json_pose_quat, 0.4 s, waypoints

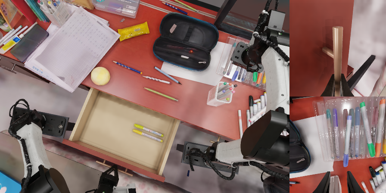R 342 -352 273, 14 -5 -99, -26 -97 1, 28. L -124 21 68, 70 -10 -71, -70 11 -71, 9. Camera 28 -74 1027, 17 3 -99, 20 -98 0
{"right": {"position": [0.342, -0.352, 0.273], "rotation": [0.014, 0.989, -0.128, 0.074], "gripper": 0.028}, "left": {"position": [-0.124, 0.021, 0.068], "rotation": [0.252, -0.600, 0.702, -0.288], "gripper": 0.009}}

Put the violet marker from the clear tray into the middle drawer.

{"right": {"position": [0.362, -0.380, 0.230], "rotation": [0.018, 0.985, -0.146, 0.094]}, "left": {"rotation": [0.253, -0.600, 0.702, -0.289], "gripper": 0.000}}
